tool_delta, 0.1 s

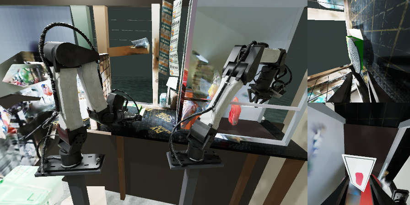R 545 250 683, 5 98 19, -3 19 -98, 43. L -149 364 704, 11 42 90, -7 91 -41, 33. Camera 407, 2 37 93, 100 -5 0

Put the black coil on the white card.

R493499446516507482497 L500500500500500500500
